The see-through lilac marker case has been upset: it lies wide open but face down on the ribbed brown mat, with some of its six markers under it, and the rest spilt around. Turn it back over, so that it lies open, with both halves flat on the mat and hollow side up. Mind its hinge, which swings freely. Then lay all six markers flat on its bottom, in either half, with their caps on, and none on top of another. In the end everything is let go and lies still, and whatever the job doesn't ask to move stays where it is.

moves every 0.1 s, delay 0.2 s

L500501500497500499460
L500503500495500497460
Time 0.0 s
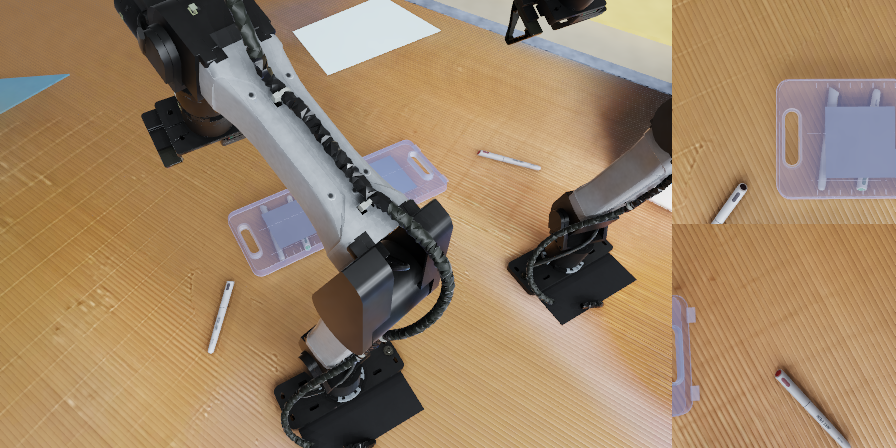C555 R583609422480590537589501545093 L463607356480589542587496549093

L499511501490500495460
L499518500486500493472
L500529500484500492482
L500537500483500492495
L501535499485499493500
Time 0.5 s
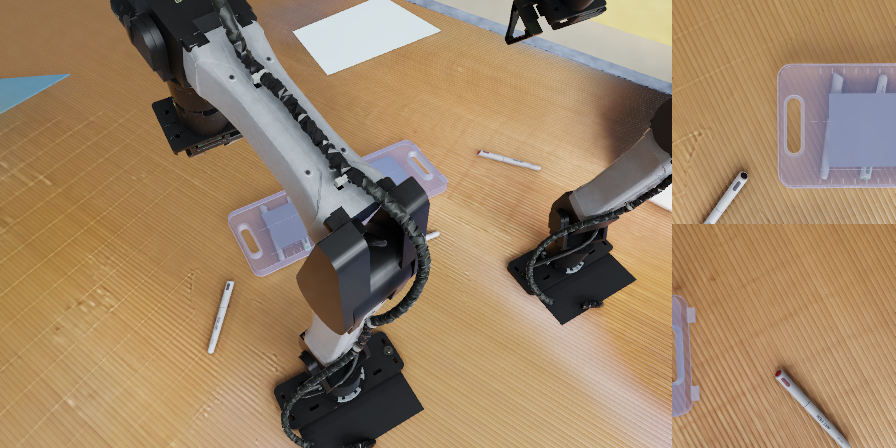C555 R583609422480590537589501545093 L461612358486594532587496549027

L501539499486499494500
L500542501486499494500
L499540502488499495500
L497541504488499495500
L496542504489499495500
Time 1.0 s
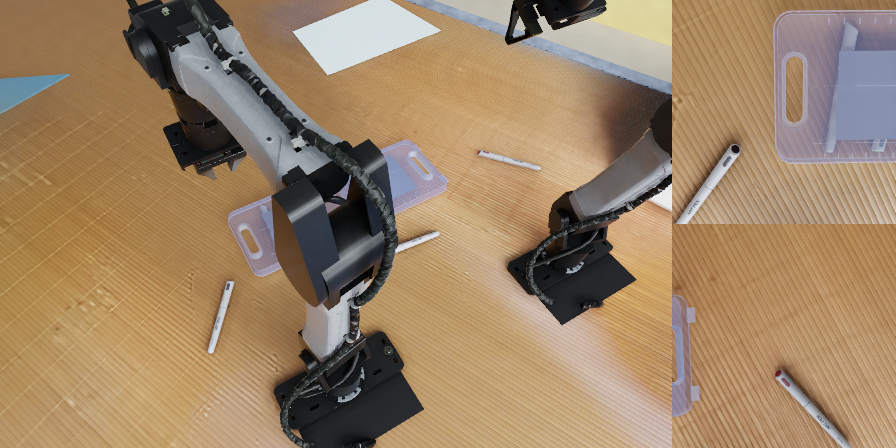C555 R583609422480590537589501545093 L461628359496599514587496549026

L497540504490499496500
L498542504489500496500
L498542504489500496500
L499540503489500496500
L499541501488499495500
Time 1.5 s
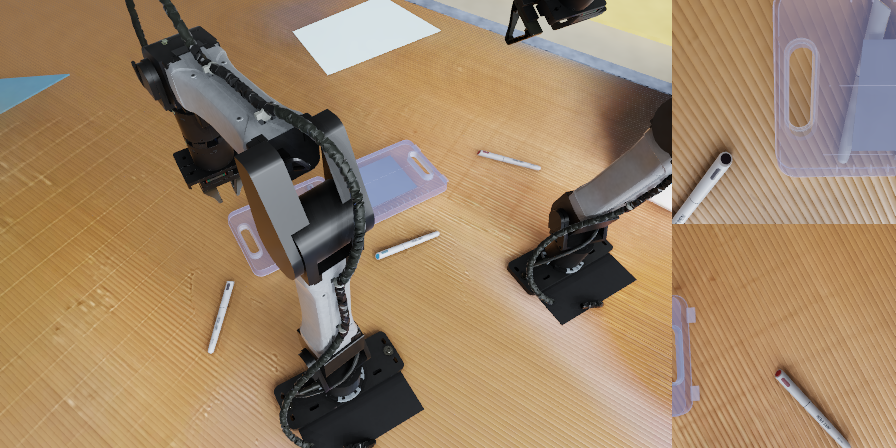C555 R583609422480590537589501545093 L460644361503600501587497550026

L500537500489499495500
L501534498489500496500
L502529497490500496500
L503524496492500497500
L503520495494500498500
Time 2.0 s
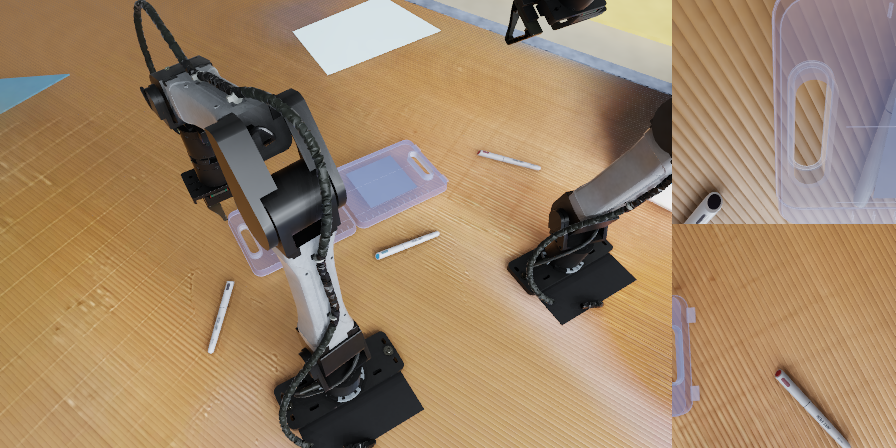C555 R583609422480590537589501545093 L459658363508599491586497550026

L504516494495500498500
L504514494495500499500
L504513495495500499500
L504513494495500498500
L504513494495500498500
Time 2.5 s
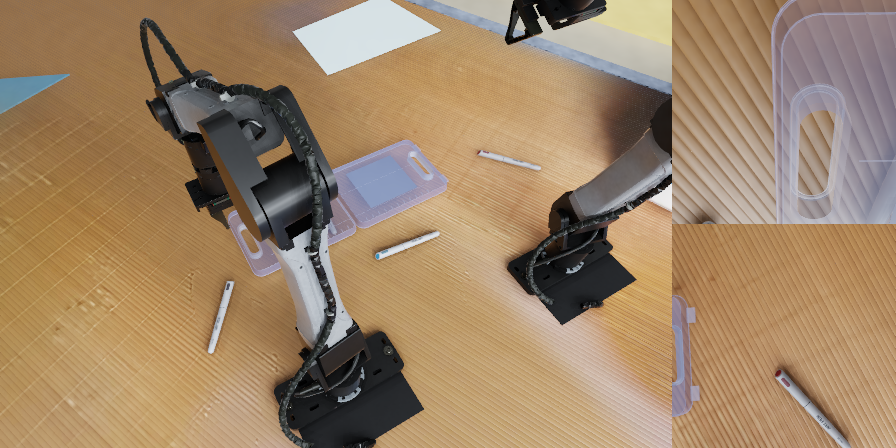C555 R583609422480590537589501545093 L459664363509599488586498550026

L504513494495500498500
L505510493495500498500
L505507493495500498500
L505504493496500498500
L505504493496500498500
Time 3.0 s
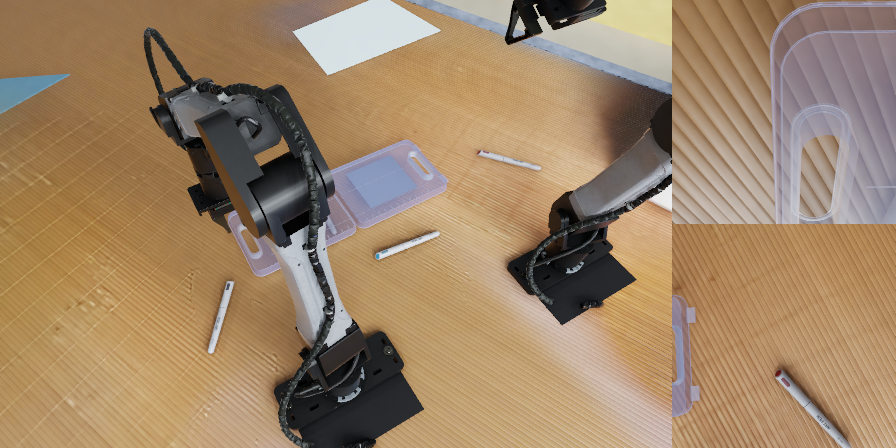C555 R583609422480590537589501545093 L458667363510599488586498550026

L505504492495500498500
L505503492495500498500
L505503492495500498500
L505503492495500498500
L505503492495500498500
L505503492495500498500
L505503493496500498500
L505502493496500498500
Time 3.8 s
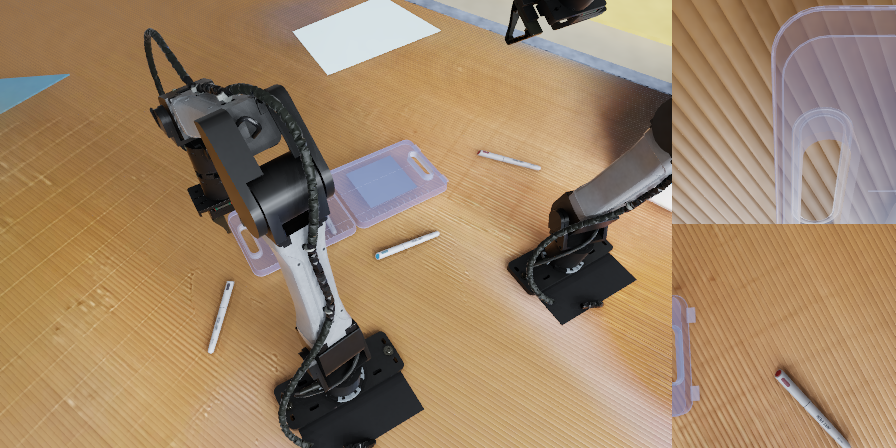C555 R583609422480590537589501545093 L458668363509599487586498550026

L504501495497500499500
L504500496
L503500497
L503500497
L503500496
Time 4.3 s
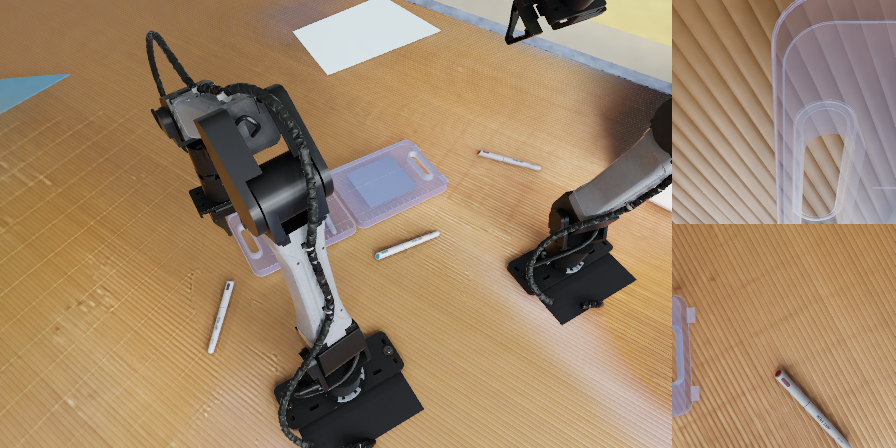C555 R583609422480590537589501545093 L459668362510598485587499550026

L503500497
L503500497
L503500497
L503500497
L503500497
L502500497
L501500498
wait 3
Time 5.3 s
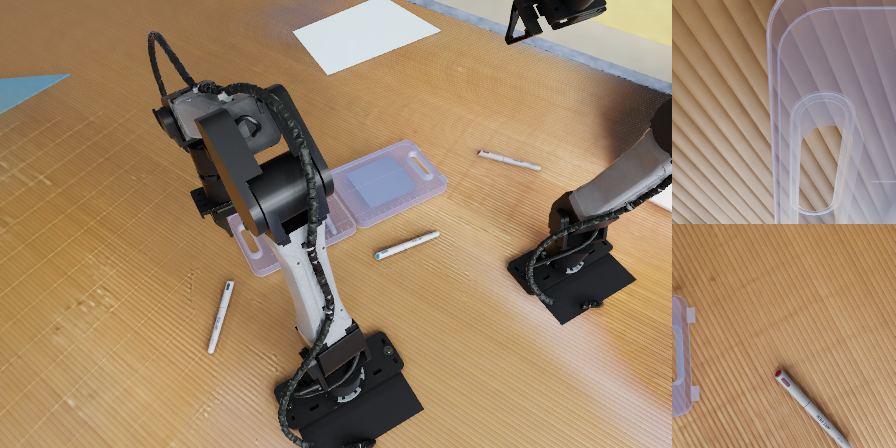C555 R583609422480590537589501545093 L460668361511598484586499550026

L501507497
L502516495
L502524495
L498524500
L495520505504499502500
L494518507504499502500
L494515506504500502500
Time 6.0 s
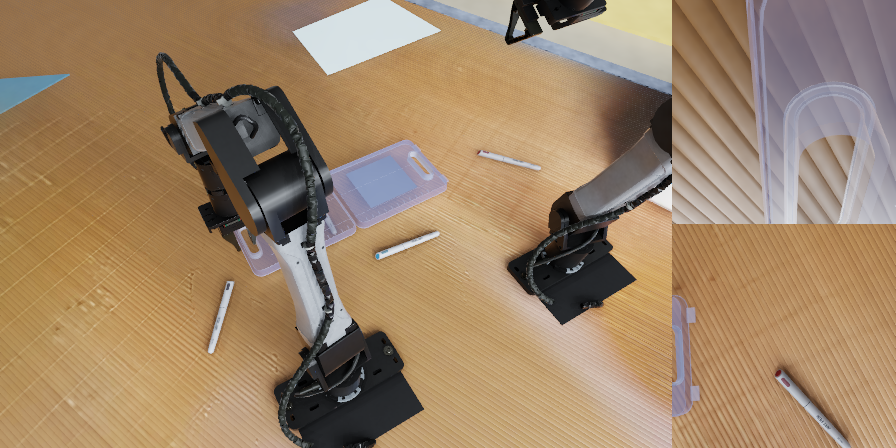C555 R583609422480590537589501545093 L462676358513597480586498550026

L495514506504500502500
L495513505504500502500
L495510505504500502500
L496511505503500502500
L496512504503500502500
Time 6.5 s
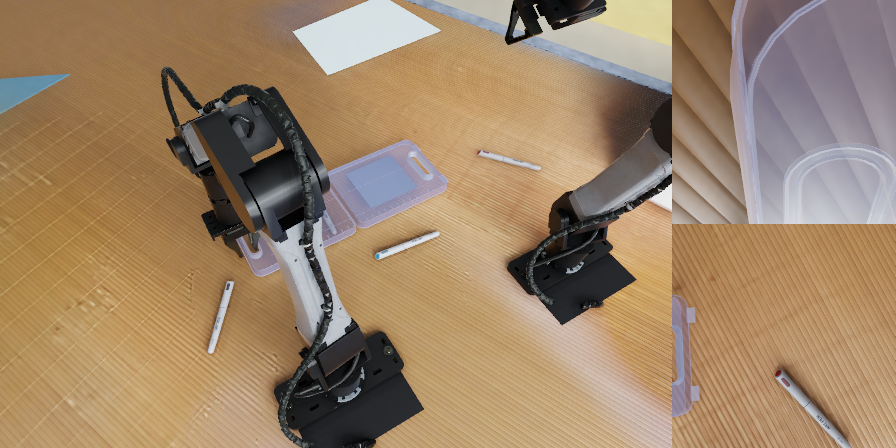C555 R583609422480590537589501545093 L462679358513597481586499550026

L496511504503500501500
L496511504503499501500
L496509504
L496507505
L496505505
L500500500500500500500
L500500500
L499499500
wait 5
R500500500499500500460 L499499500500500500494
R500500500498501501460 L499499500500500500494
R499501500495502502470 L499499500500500500490
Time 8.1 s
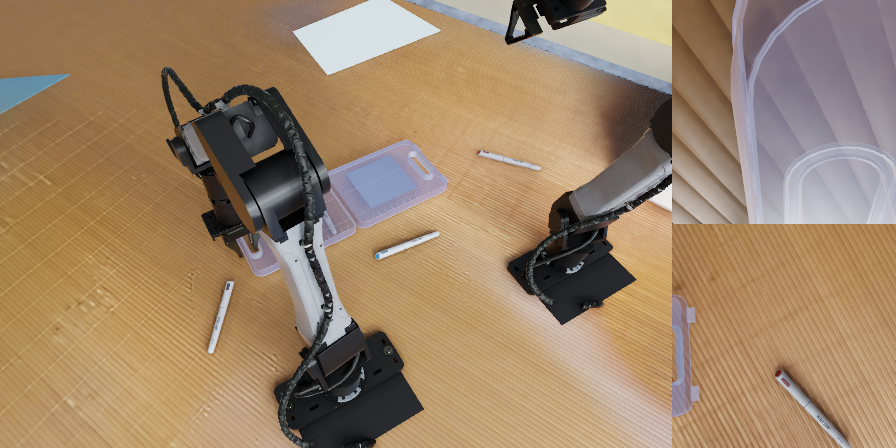C555 R583609422480590537589501545075 L462679358512597481586499550024

R497500500494503503490 L499499500500499500493
R495500499492504504495 L499499500500499500489
R492501497491504506500 L499499501501500500493
R490502496490505507500 L500498501501500500490
R488503495489505507500 L500498501501500500490
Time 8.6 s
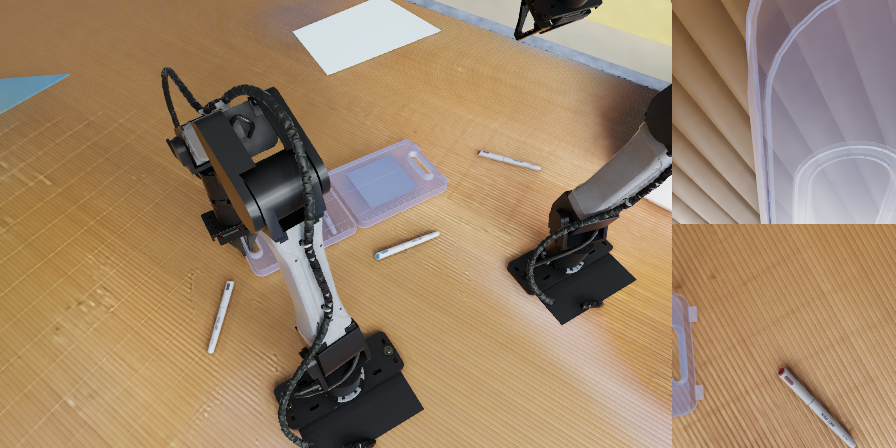C555 R582610424480592534590504543045 L462679357512597481586499550010

R486503496489505507500 L500489502502500502491
R484503496489505507500 L500481503503500505491
R483503495489505507500 L499467506505502510491
R481503493489505508500 L500454510508503514491
R485501493492504506500 L500458510508503512491
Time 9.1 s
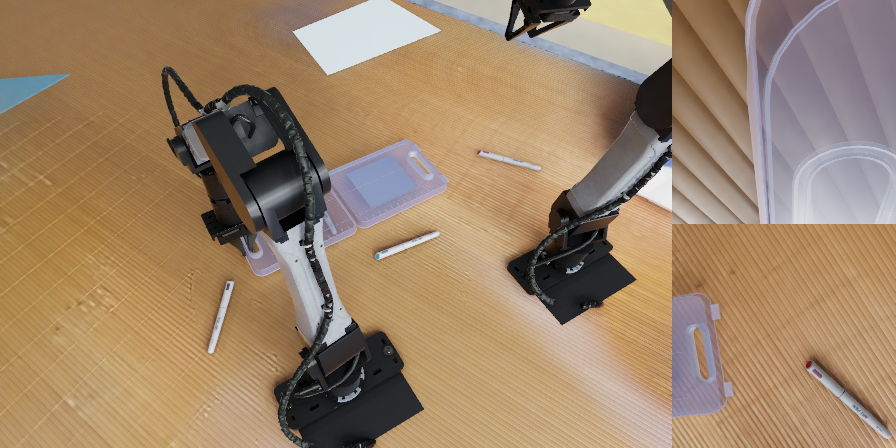C555 R578612425476594524592514535045 L462678357509598480587502550010

R485501493492504506500 L500456512510504513491
R485500493492504506500 L499456514511505514491
R486500494492503506500 L499458516512506513491
R484501494491503506500 L500453520515507515491
R482502493491504506500 L499450522516508516491
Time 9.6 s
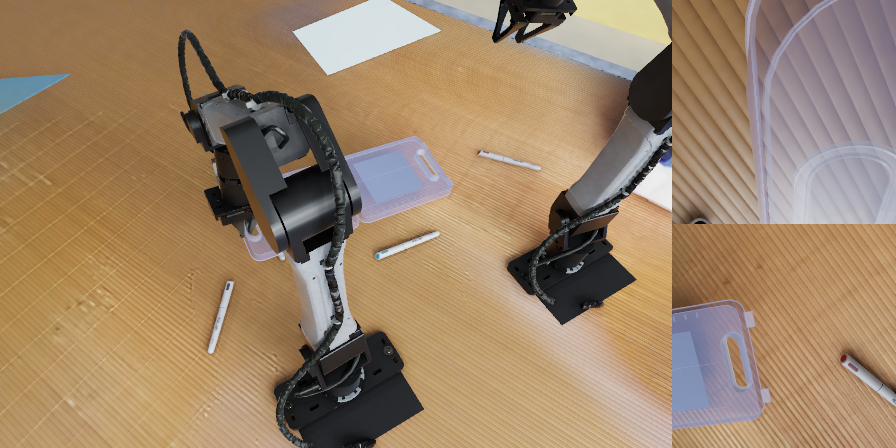C555 R574613425473594518593521530045 L463665360494599487588511545010

R484501492492503506500 L499458520514507513491
R483501491491503506500 L499455522517509514491
R482502491490504506500 L500452524519510515491
R478503490489504507500 L503447527521513516491
R477503489488504507500 L505445529523515517491
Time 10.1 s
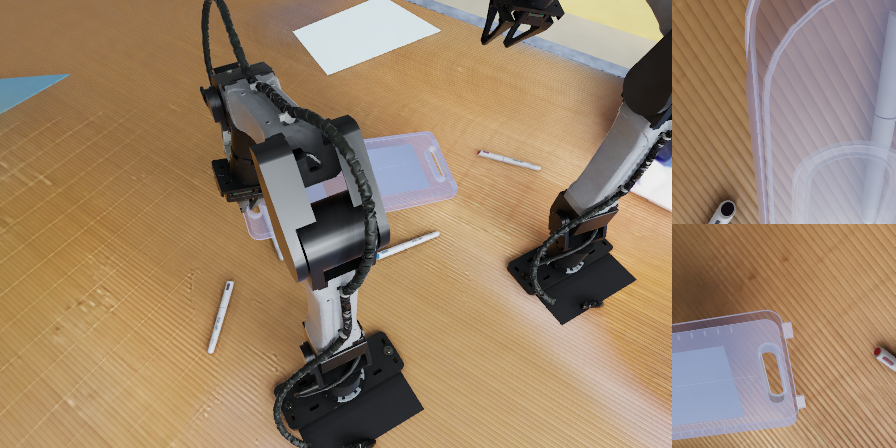C555 R569615425468594512593528523045 L465652364478597501590520538010

R477501487488505507500 L505446530524515517491
R477501487488505507500 L505447530525516516491
R477500485488505507500 L507450529525516515491
R477499484488504507500 L508452528526516515491
R477499482487504507500 L509453528526517514491
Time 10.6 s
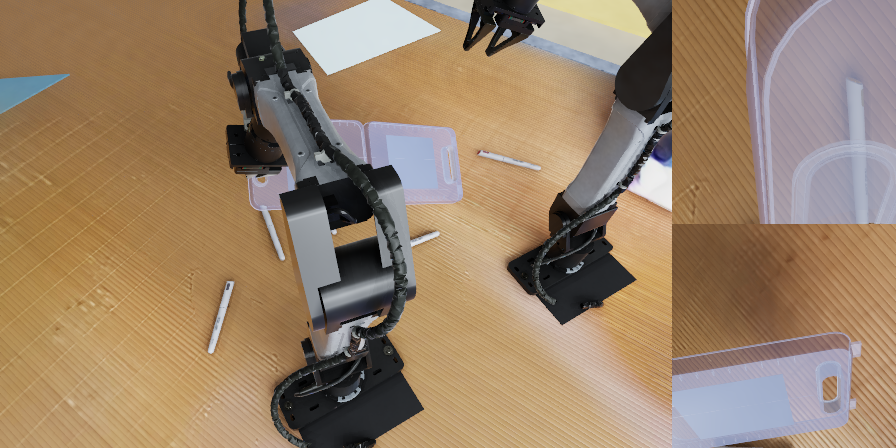C555 R562617422463593504592536516045 L469637370466591524592528527010

R477500480487504507500 L510452528527518514491
R478500478486504506500 L510451527527518513491
R479500477486504506500 L512450527528519512491
R480501475485503505500 L514450527529520511491
R481501473484503505500 L516449527530521510491
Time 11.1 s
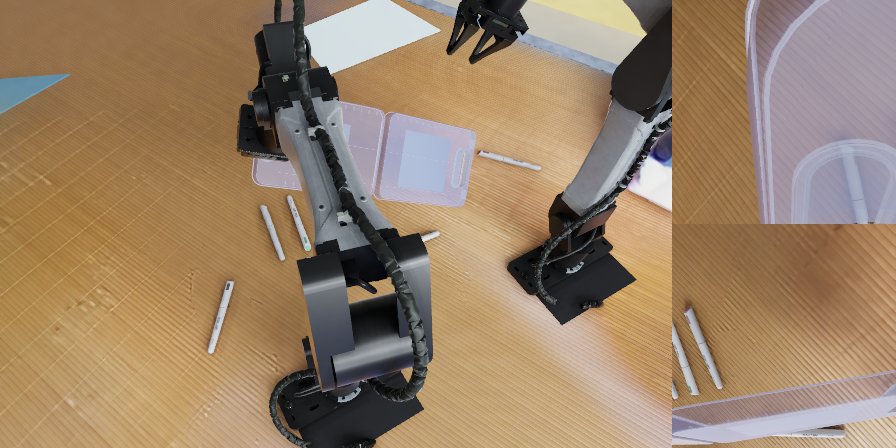C555 R554617418457590496590543508045 L473627375461578549592536516010

R482500471484503505500 L517449526530522509491
R483500469484503504500 L518447525531523509491
R485498468484503504500 L518447523532523508491
R485496467485503504500 L518446521532523508491
R487494466485503504500 L517445520533523507491
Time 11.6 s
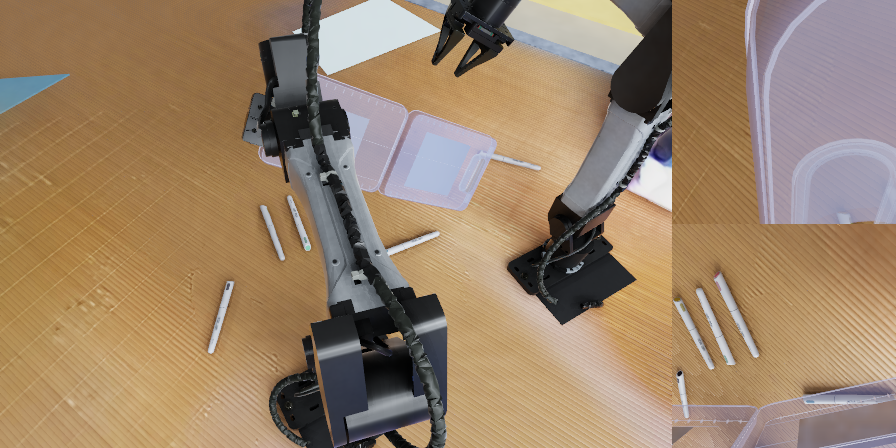C555 R546618409452586484588548498045 L479619379471561574591542502010

R488491464486502504500 L518442519534524506491
R489490464486502505500 L518442517535525505491
R490490463486502505500 L519440514536526505491
R491491464486503505500 L519441512536526505491
R491491465486503504500 L520441509536527505491
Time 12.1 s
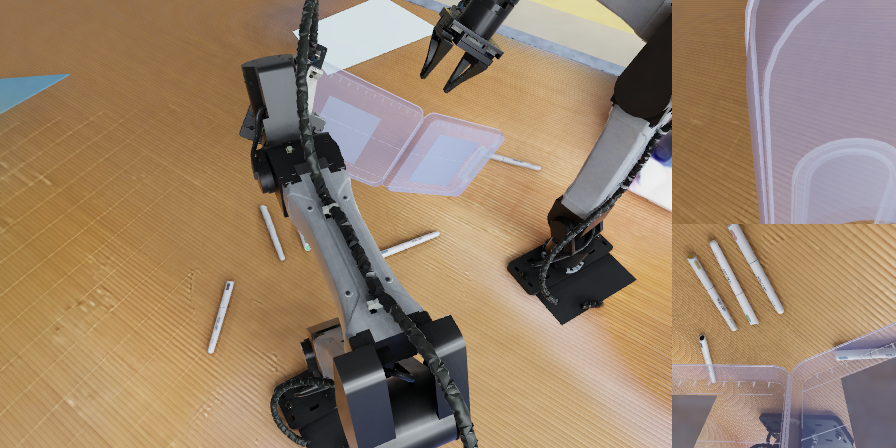C555 R541618399450582472586549488045 L482615383488542590590544492010

R491491467486503504500 L520442507536527505491
R491492469486502505500 L519444505536527505491
R492494471486503505500 L516450503534527503491
R493494474487503505500 L514455499532526502491
R494493479490502504500 L513457496528521503491
